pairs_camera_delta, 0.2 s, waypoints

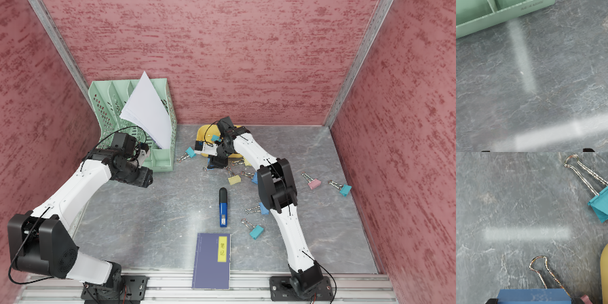R -77 42 995, -58 44 69, 3 -83 55, 48. L -315 102 858, 8 34 94, 97 18 -15, 60. Camera 886, 0 -61 -79

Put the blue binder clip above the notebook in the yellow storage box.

R: position x=+26 y=-41 z=-17 rotation rx=-1.2 ry=+4.3 rz=+5.8 grip=-16 | L: rotation rx=+0.1 ry=+0.0 rz=-0.1 grip=-1
